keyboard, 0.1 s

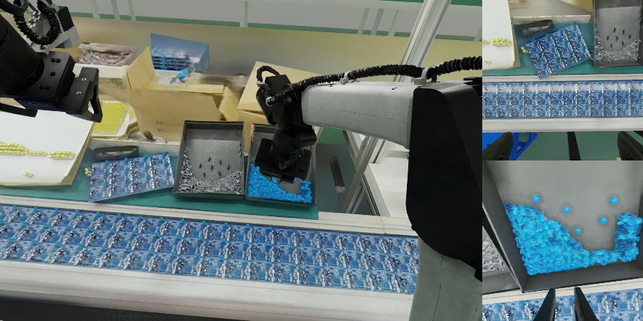R 94 439 449, -2 95 30, 96 10 -26, 17. L -247 226 355, 4 89 46, 100 0 -8, 94. Camera 527, 3 66 75, 100 -4 0

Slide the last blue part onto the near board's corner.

R> d2 f2 w10 e1
